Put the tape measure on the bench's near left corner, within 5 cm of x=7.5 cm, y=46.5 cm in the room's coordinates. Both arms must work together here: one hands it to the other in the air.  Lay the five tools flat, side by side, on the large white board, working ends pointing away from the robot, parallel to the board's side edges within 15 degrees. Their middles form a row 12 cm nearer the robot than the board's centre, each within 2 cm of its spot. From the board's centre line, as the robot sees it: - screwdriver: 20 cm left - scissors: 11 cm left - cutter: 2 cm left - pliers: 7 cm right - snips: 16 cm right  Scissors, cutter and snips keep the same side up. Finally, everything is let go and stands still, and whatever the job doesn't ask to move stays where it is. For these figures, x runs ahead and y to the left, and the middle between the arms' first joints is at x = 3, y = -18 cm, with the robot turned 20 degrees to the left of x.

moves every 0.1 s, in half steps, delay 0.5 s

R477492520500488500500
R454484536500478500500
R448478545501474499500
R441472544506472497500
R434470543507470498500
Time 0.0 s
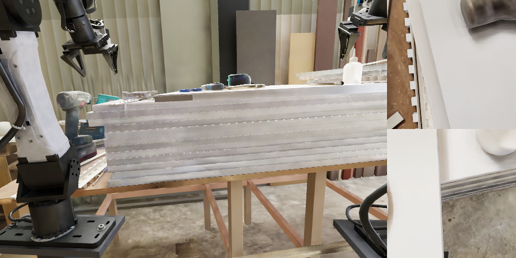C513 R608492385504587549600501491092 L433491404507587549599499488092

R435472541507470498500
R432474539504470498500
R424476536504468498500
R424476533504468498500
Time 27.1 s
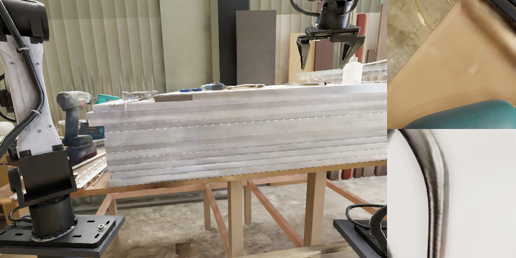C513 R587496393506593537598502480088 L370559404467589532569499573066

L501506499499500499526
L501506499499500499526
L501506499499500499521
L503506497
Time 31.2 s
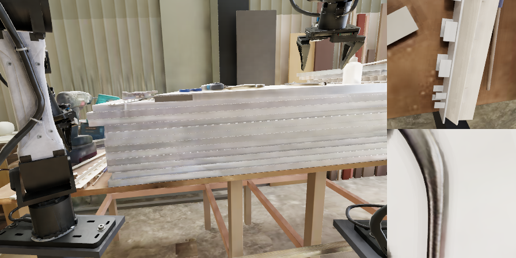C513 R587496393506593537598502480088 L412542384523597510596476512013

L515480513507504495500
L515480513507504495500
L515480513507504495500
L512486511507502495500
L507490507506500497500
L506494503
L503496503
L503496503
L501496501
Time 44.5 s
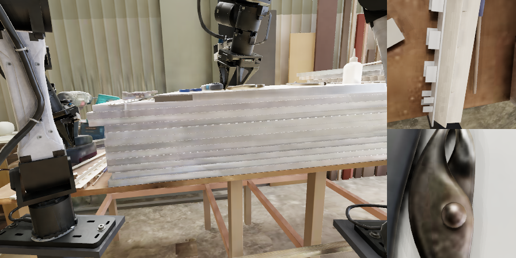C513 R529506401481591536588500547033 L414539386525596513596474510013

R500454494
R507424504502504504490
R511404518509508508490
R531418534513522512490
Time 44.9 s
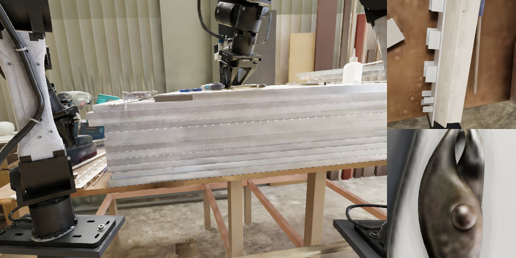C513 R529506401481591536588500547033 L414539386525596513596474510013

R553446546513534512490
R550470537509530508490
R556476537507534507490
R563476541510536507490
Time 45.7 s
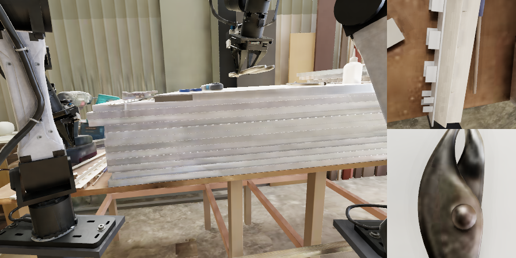C513 R539496405487593535594500533033 L414539386525596513596474510013

R554482538510532504490
R547484537510530504490
R546486536510528504490
R537482531510524504490
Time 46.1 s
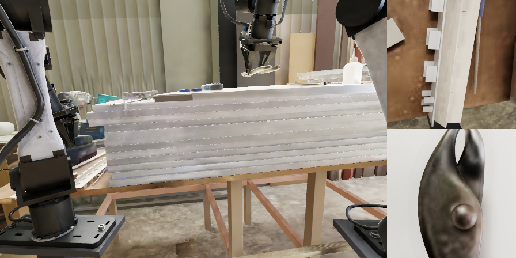C513 R549496410493592537599501516033 L414539386525596513596474510013

R522488523510516504490
R511494518509510502490
R506500514507508501490
R507500507506506500490
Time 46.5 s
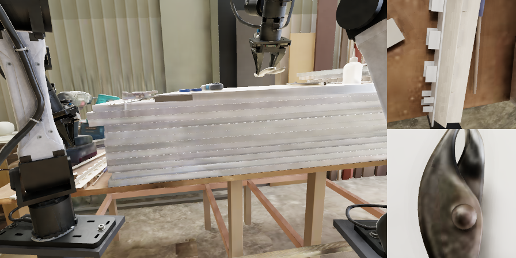C513 R557497415499593537600501501033 L414539386525596513596474510013

R507496507506506500490
R509492505507506501490
R510492507507506501490
R510488504508506500490
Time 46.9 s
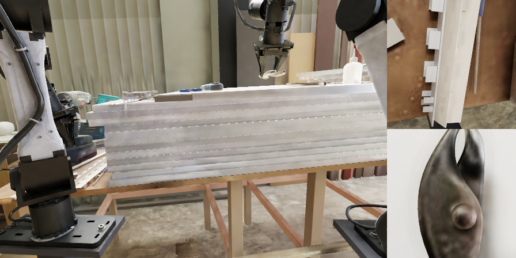C513 R559499417501593537600501495033 L414539386525596513596474510013

R510478504510504501490
R507472504511504502490
R506470503511504502490
R506470503511504502490
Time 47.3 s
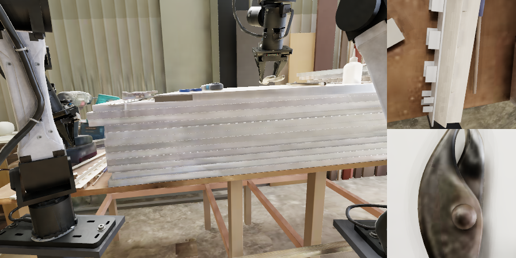C513 R559503417502594535600500495033 L414539386525596513596474510013

R506470503511504502490
R506470503511504502490
R506470503511504502490
R506472503511502502490
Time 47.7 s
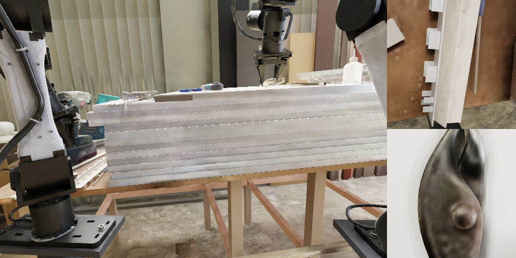C513 R560504417503594534600500494033 L414539386525596513596474510013

R506474503511502502490
R506480500507500501490
R504490498
R503496500
R501496499
R503496500
R501496499
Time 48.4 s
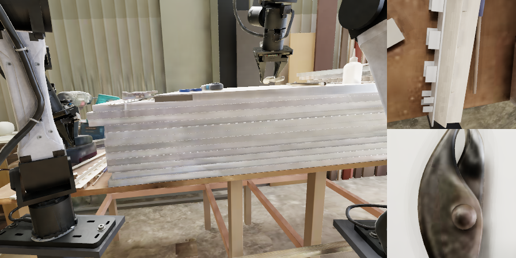C513 R560501418502592538600501493033 L414539386525596513596474510013

R501496499
R501496499
R501496499
R501496499
R501496499
R501496499
R503506500
R504516498
R504526498
R506528497
R503518497
R503508497
R501504499500500500518
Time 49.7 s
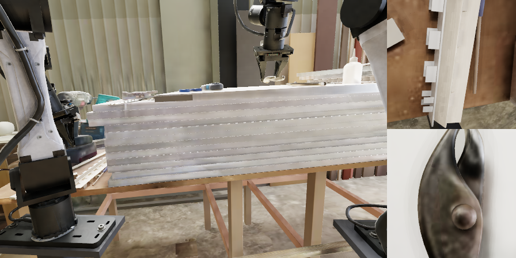C513 R560503418502592539600501492033 L414539386525596513596474510013

R500504500500500500518
R500502500500500500516
R500508500
R499514501
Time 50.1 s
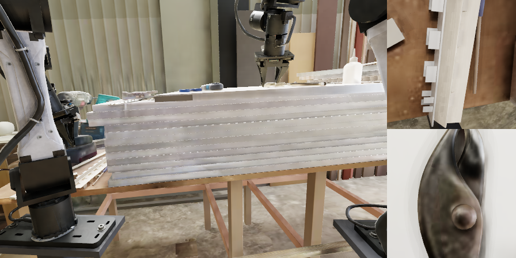C513 R561506418502592539600501492033 L414539386525596513596474510013

R499514501
R500482500500500500500
R500448500504500501500
R483424504509496502500
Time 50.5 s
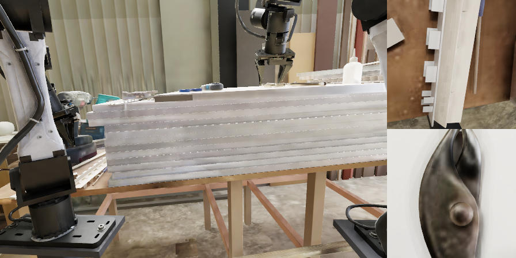C513 R561504418502591540600502492050 L414539386525596513596474510013

R462430512511492502500
R435476512506488500500
R410510507500482497500
R407526502497482494500
R408528500498484496500
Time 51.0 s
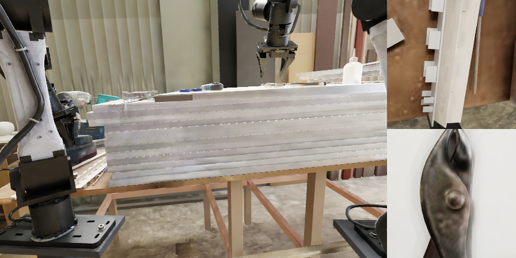C513 R562496416501590544600503492050 L414539386525596513596474510013

R408526495500484497500
R411522494501486499500
R410524492501486496500
R406524490503486497500
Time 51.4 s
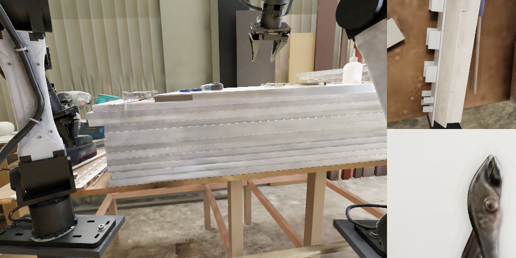C513 R553486416496586551600505499050 L414539386525596513596474510013

R408524492503486497500
R410524486501486499500
R419526485500488497500
R424526488500488497500
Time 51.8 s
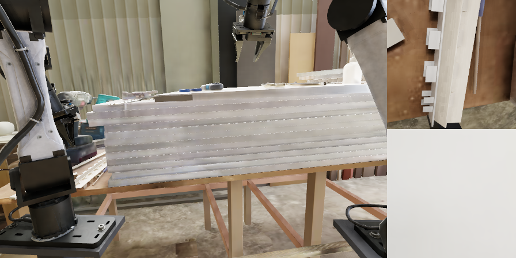C513 R540486413492584553600504509050 L414539386525596513596474510013

R434528492500490497500
R453528498498494496500
R465540503494496495505
R469550510491498492505
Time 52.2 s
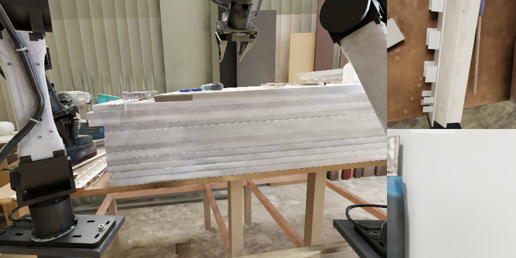C513 R527486409487582556598504518050 L414539386525596513596474510013

R471556511490498491500
R469560510490496491500
R471554506490496491500
R472552504490496491500
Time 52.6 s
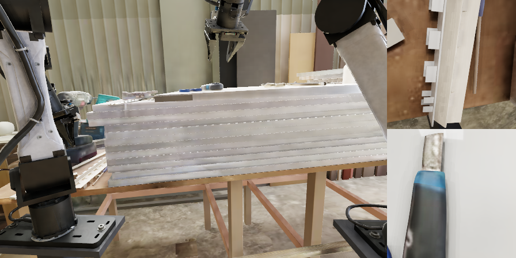C513 R520485407483580557597504523053 L414539386525596513596474510013

R472554504490496491500
R475554504490496491500
R477546501491496492500
R479544502491496492500
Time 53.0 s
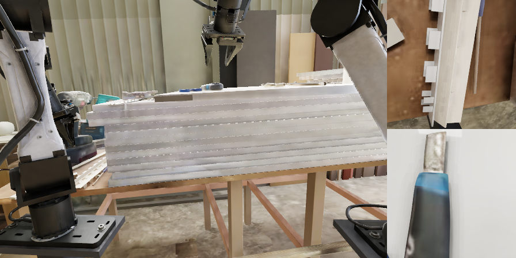C513 R518488408485581556597503522055 L414539386525596513596474510013

R479542502491496492500
R479542502491496492500
R479540502491496492500
R480538501493496493500
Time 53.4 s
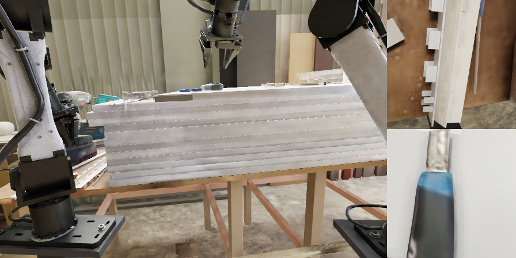C513 R517490409485582555597502523055 L414539386525596513596474510013

R480534501491496495500
R482534499493496493500
R482532499494496495500
R482534499494496495500
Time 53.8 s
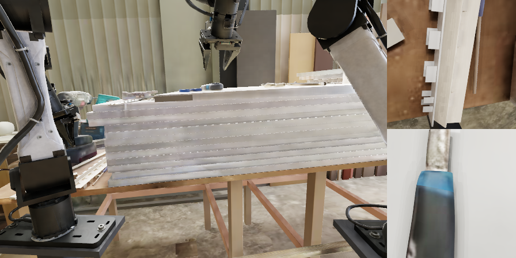C513 R517491409486583554597502523055 L414539386525596513596474510013

R482534499493496493500
R484528497493496496500
R483526498493496496500
R483528498494496495500
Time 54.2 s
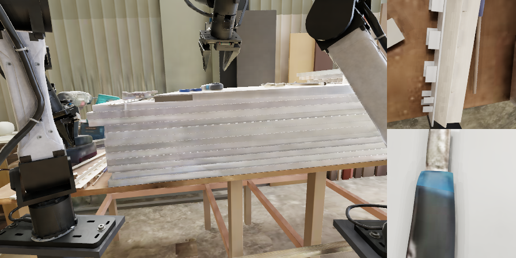C513 R517491409486583554597502523055 L414539386525596513596474510013

R483526498494496495500
R483528498493496496500
R483528498493496496500
R483530498494496495500
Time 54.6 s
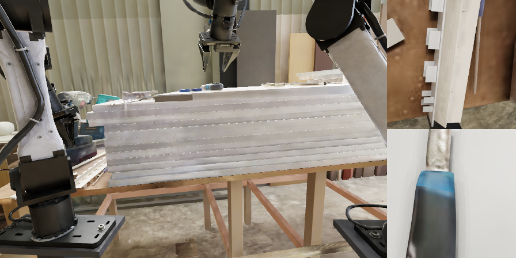C513 R517492409486583554597501523055 L414539386525596513596474510013

R483528498494496495500
R483530498493496496500
R483528498493496496500
R475542513497500497500
R466554529500504497500
R470570527497504494500
R476576521495502493500
R482578511494500492500
R492558500494500495500
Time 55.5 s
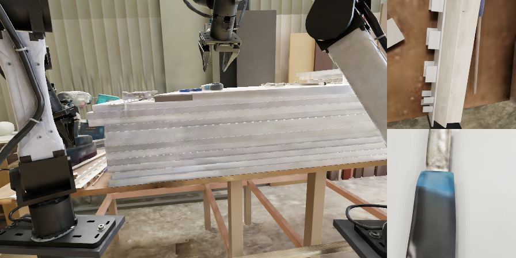C513 R516492410485582555597502523055 L414539386525596513596474510013

R497536494
R498522493
R497518494
R497518494
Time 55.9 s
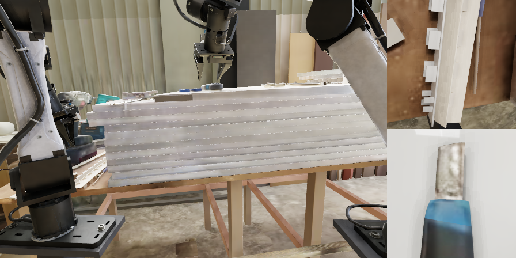C513 R512500415487582556598501521055 L414539386525596513596474510013

R496516496497498497460
R496514496497498497460
R496514496497498497464
R496514496497498497464
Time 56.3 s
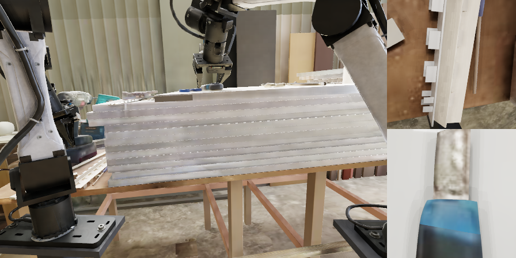C513 R512505415488582556598501521055 L414539386525596513596474510013

R496514496497498497464
R498484496500498500490
R501454496503500503490
R515428498504504504490
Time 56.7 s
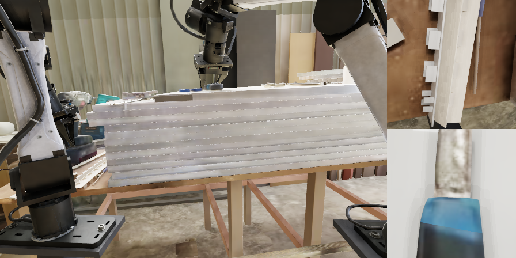C513 R512505415488582556598501521037 L414539386525596513596474510013

R523424507507508507490
R542472514500516500490
R562512521494524495490
R576530518490530493490
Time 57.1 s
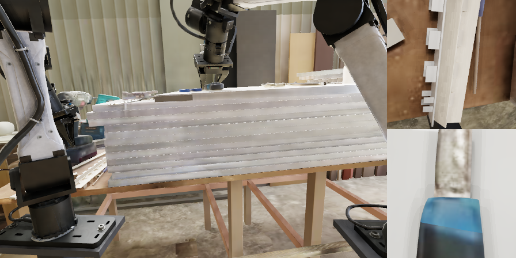C513 R514502414488582555598500521037 L414539386525596513596474510013

R580530510490530493490
R577516502493528496490
R568510500494524497490
R557512500494520497490
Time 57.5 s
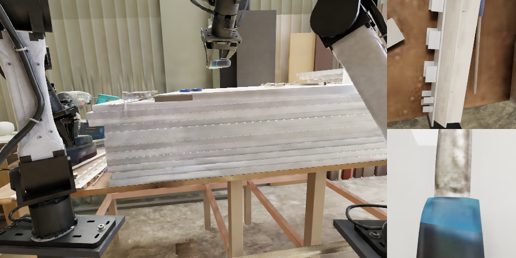C513 R520489414488579560599504515037 L414539386525596513596474510013

R535514500494514497490
R518526498496508496490
R508534497496504496490
R504534498
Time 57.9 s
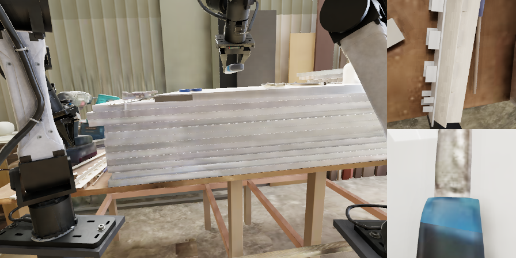C513 R533492416499582558600502499037 L414539386525596513596474510013

R506528500
R506524500
R504524501
R504524501
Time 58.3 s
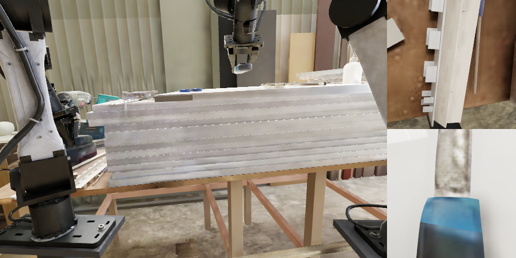C513 R537495416503583556600501494037 L414539386525596513596474510013

R504522501
R504516501
R503512500
R501508501
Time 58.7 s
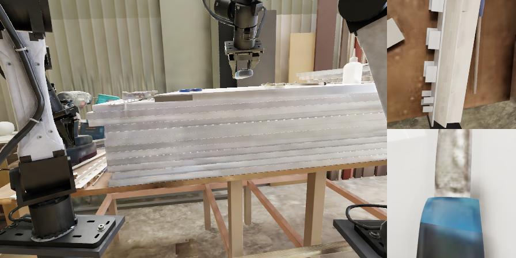C513 R538498416503583556600501494037 L414539386525596513596474510013

R501508501
R501508501
R501508501
R501508501
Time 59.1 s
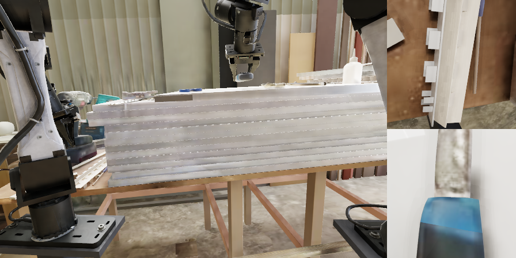C513 R538500416503583556600500493037 L414539386525596513596474510013

R501508501
R501508501
R501506501
R500504500
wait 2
R500514503
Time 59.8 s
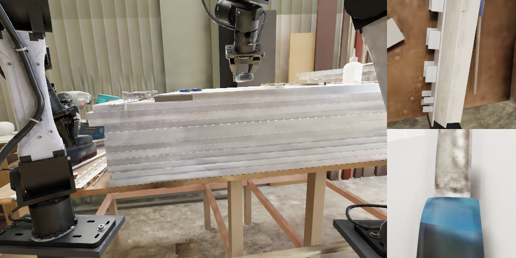C513 R538500415504583556600500493037 L414539386525596513596474510013

R500526503
R501534501
R504534501
R504520498
R504510498
R503508497497500500518
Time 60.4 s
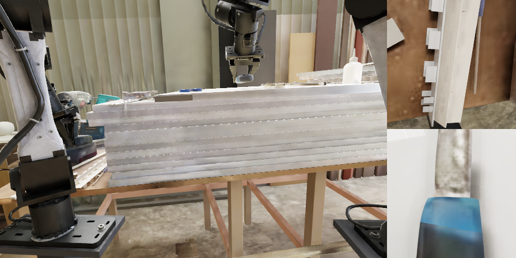C513 R538502416503583556600501493037 L414539386525596513596474510013

R501508499497500500518
R500508500497500500516
R499508499
R499508499
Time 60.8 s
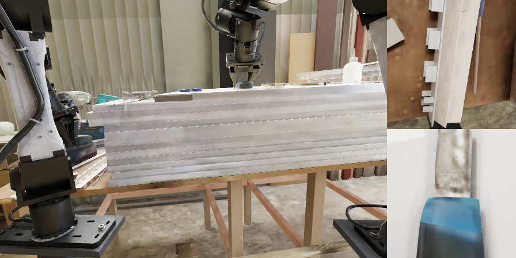C513 R539505416504582556600501493037 L414539386525596513596474510013

R499508499
R499472499
R499436499
R470414497501494501505
